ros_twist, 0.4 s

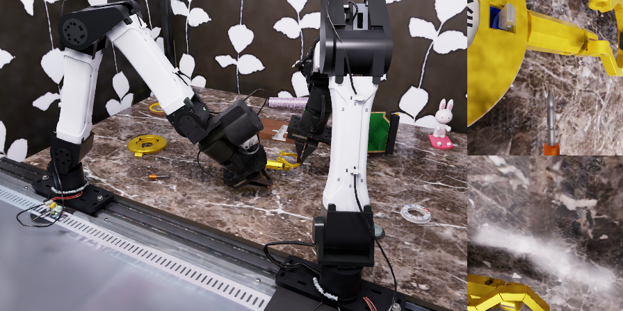R 321 -114 51, 0 24 -97, 24 -94 -23, 5. L 222 -70 28, 58 -39 -72, 19 -79 58, 9. Camera -500 -400 527, 76 44 -48, 49 -87 -1

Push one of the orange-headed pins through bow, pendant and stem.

right_twist: {linear: {x: 0.000, y: 0.000, z: 0.000}, angular: {x: 0.00, y: 0.00, z: 0.00}}
right_gripper: {position: 0.000}
left_twist: {linear: {x: 0.000, y: -0.001, z: 0.000}, angular: {x: -0.01, y: 0.00, z: -0.01}}
left_gripper: {position: 0.000}
